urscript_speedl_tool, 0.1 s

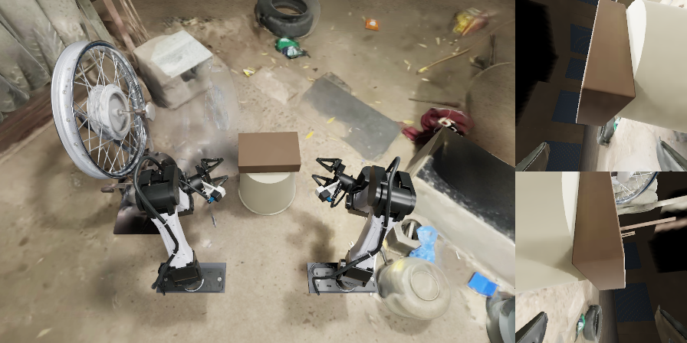R 215 889 478, -83 7 55, 4 -98 19, 91. L -141 889 479, 85 7 53, 7 97 -24, 91. Camera 1213, -1 88 47, 100 1 0

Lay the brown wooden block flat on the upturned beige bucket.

speedl(in_tool([0.000, 0.008, 0.001, -0.02, 0.03, -0.05]), a=5) # right
rq_move(0) # right
speedl(in_tool([0.000, 0.000, 0.000, 0.00, 0.00, 0.00]), a=5) # left
rq_move(1) # left
